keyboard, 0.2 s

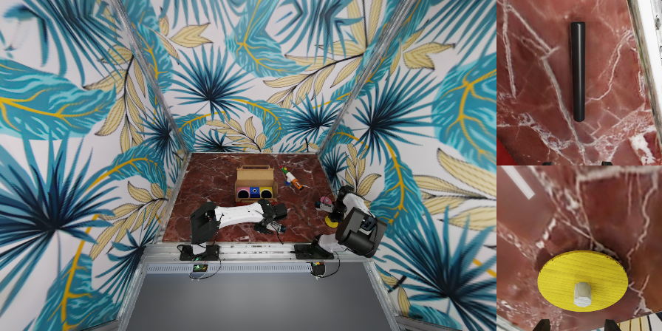R 518 830 273, 18 98 -11, 53 0 85, 34. L 86 794 221, 2 100 6, -34 7 -94, 30. Camera 890, 1 78 63, 100 -2 0

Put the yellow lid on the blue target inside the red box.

R> d2 f9 s2 L> x1
